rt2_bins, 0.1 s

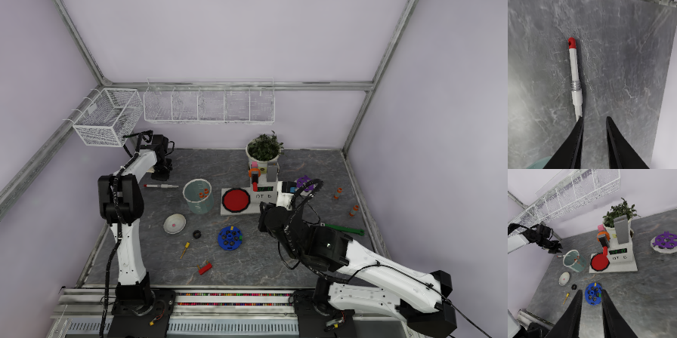R 208 -103 310, 84 35 -42, 15 -89 -43, 27. L 508 352 78, 29 20 -93, 96 -8 28, 28. Camera -132 -64 886, 64 0 -77, 0 -100 0

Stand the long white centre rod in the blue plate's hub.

0 128 128 128 128 128 128 179 128 128 128 128 129 128 177
